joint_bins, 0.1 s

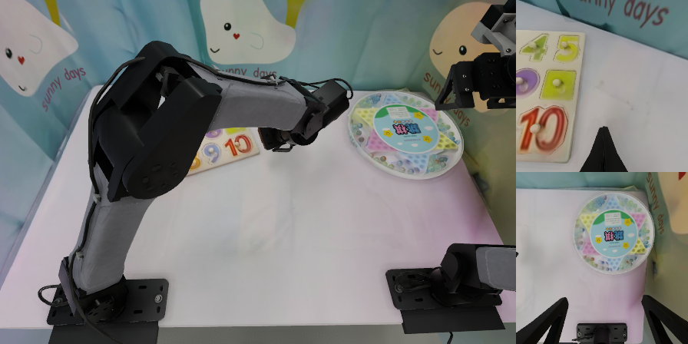R joints -4 71 79 -77 -1 -3, 259 -319 231, 36 0 -93, 0 -100 0, 91. L joints -54 127 94 -41 -40 -71, 369 -5 42, 64 22 -73, 37 -93 5, 0. Camera -59 55 546, 52 -4 -86, -4 -100 2

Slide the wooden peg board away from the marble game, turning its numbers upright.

128 128 128 128 128 128 255 128 128 127 129 128 129 0
